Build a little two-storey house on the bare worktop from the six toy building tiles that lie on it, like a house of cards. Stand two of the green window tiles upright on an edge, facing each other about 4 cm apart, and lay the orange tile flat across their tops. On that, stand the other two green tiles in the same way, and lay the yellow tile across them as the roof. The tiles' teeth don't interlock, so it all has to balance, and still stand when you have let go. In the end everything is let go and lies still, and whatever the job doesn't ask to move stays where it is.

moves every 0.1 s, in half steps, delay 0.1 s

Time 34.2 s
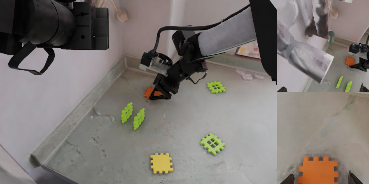C544 R510619375440579516523498597069 L471547339504554584600500495092

R503510492
R503508494
R502504496
hold
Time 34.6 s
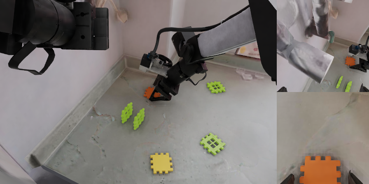C544 R510620375440579515523499597069 L471547339504554584600500495092

hold
R500502498500500502495
R500502498500500502495
R500500500500500502490
R502500500500500500490
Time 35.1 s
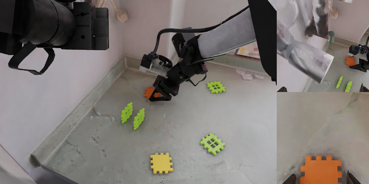C544 R510620374440579515523499597061 L471547339504554584600500495092

R502500500500500500490
R502500500500500500490
R502500500500500500490
R502500500500500500495
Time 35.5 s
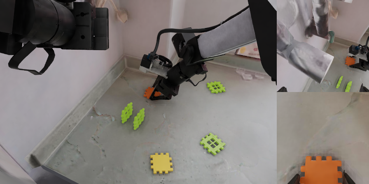C544 R510620374440579515523499597054 L471547339504554584600500495092

R502498500500500500495
R498474506504502502495
R495450512508504503505
R487418493506510505500
R478386472506518505500
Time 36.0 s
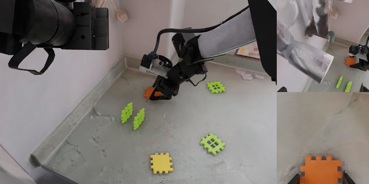C544 R510620374440579515524500597054 L471547339504554584600500495092

R462364447507522507500
R450362432507524507500
R452396428502526506500
R458428431500526504500
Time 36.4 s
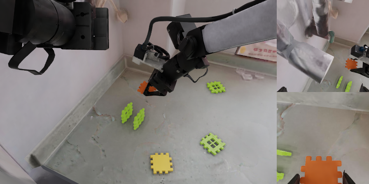C544 R504604364440577521531498595054 L471547339504554584600500495092

R469452446498526502500
R474468452498526500500
R477474460502524502500
R479476464502522502500
